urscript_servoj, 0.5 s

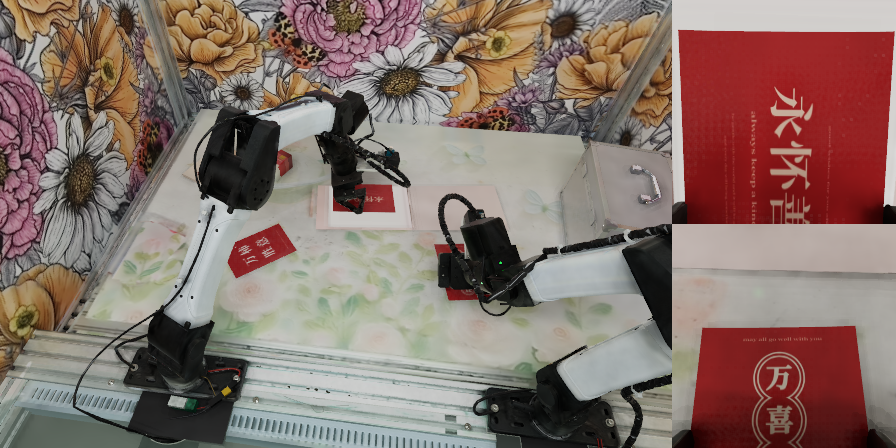R joints 32 80 21 8 15 18, 281 -187 14, 66 9 -75, 14 -99 0, 89. L joints -25 135 116 -60 16 56, 435 47 45, 4 -32 -95, -99 -13 0, 89. Camera -246 20 723, 65 7 -76, 11 -99 0
servoj([0.5635, 1.3990, 0.3653, 0.1440, 0.2658, 0.3209]) # right
rq_move(16) # right
servoj([-0.4357, 2.3567, 2.0194, -1.0492, 0.2749, 0.9758]) # left
rq_move(17) # left

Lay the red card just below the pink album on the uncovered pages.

rq_move(31) # right
servoj([-0.4275, 2.3570, 2.0174, -1.0498, 0.3021, 0.9881]) # left
rq_move(31) # left
